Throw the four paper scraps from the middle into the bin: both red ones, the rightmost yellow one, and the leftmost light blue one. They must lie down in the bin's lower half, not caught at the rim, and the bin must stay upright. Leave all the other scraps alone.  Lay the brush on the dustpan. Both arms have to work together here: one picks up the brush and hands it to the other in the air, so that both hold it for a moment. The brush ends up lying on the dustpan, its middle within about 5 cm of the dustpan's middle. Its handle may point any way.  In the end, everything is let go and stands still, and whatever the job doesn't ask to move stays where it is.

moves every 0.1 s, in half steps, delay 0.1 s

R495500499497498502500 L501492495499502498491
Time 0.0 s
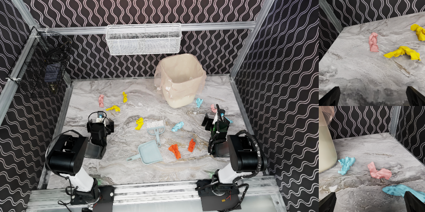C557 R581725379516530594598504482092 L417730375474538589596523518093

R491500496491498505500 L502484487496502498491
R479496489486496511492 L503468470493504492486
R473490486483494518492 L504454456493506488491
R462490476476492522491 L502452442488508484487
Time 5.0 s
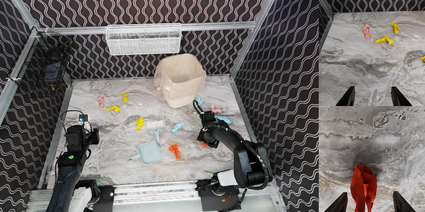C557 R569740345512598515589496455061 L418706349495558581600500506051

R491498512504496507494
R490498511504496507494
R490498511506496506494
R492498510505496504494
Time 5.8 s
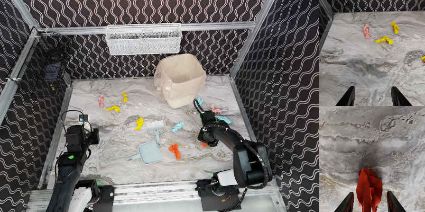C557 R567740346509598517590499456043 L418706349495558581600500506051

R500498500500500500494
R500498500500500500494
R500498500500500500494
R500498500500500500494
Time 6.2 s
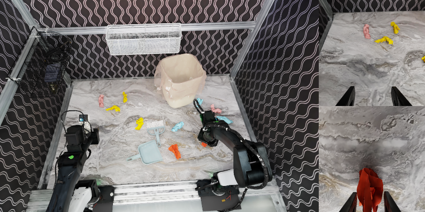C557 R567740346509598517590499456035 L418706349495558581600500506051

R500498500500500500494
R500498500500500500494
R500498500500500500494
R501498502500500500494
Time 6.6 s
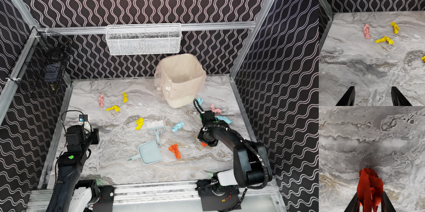C557 R567740346509598517590499456026 L418706349495558581600500506051

R500498500500500500494
R500498500500500500494
R501498502500500500494
R501498502500500500494
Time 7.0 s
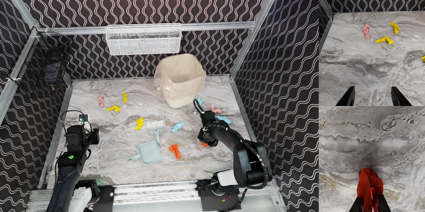C557 R567740346509598517590499456018 L418706349495558581600500506051

R501498502500500500494
R499498503502500499495
R499498503502500499495
R499478503503500501507
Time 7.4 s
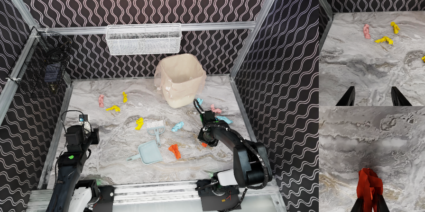C557 R567740346509598517590499456016 L418706349495558581600500506051

R499456503
R497412514505496501500
R492380526508492502500
R487356536508484502500
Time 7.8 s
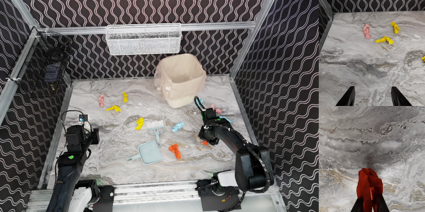C557 R567732348508598520590501457016 L418706349495558581600500506051

R482350536507480500500
R477350535506476499500
R474356534506472499500
R469366542505470497500
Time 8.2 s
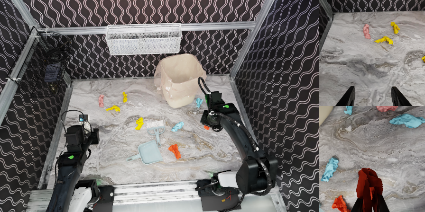C557 R565705358505595532593508465016 L418706349495558581600500506051

R463372551505468497500
R458380565510468497500
R454386575512466497500
R448398588521464496500
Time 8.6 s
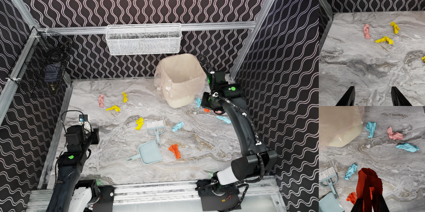C557 R560681370500591542597510478016 L418706349495558581600500506051

R440404602528464497500
R430424620537464499500
R422436637544464499500
R417460656548464499500
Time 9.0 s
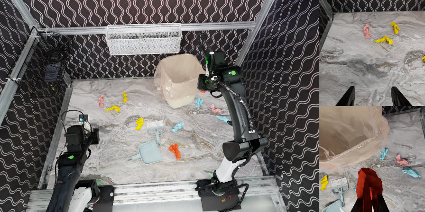C557 R553665386494583555599511496016 L418706349495558581600500506051

R413470672553466498500
R413500672546466495500
R415524664540466492500
R428544628524470490500
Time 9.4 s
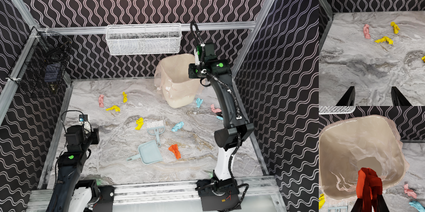C557 R543666408487574566599507513016 L418706349495558581600500506051

R442554596513472490500
R456540562508478493500
R465524542507482496500
R473504528509488499540
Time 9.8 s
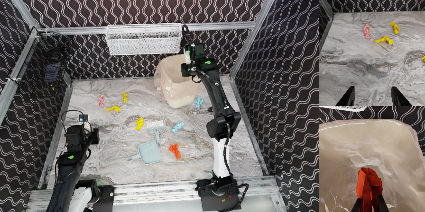C557 R537678421484575564597500524016 L418706349495558581600500506051

R476494522508492502540
R478492518508494502540
R480496517507496503523
R481502514504496502515
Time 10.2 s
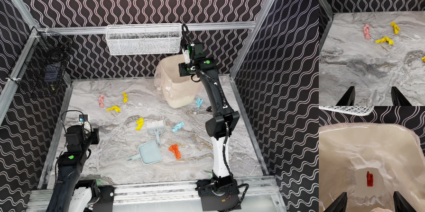C557 R536677422483574565596499526068 L418706349495558581600500506051

R481504514
R481504511
R485502507
R491496505
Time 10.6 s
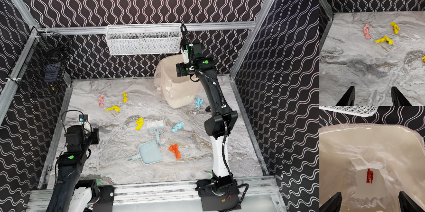C557 R535679423482574565596499528077 L418706349495558581600500506051

R499494505
R501494506
R500494504
R502496503
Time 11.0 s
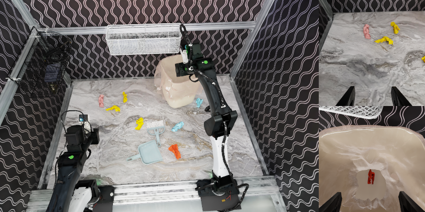C557 R534678424481573565596500528077 L418706349495558581600500506051

hold
hold
hold
hold
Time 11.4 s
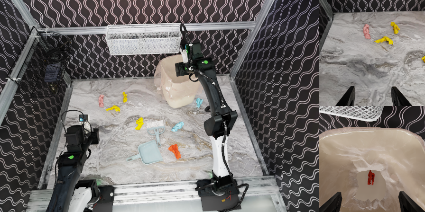C557 R533678424481573566596500528077 L418706349495558581600500506051

hold
R499492479
R497482460498498501500
R491462416497496502500
R485426378499492505500
R476406341501490509500
R471410318496488509500
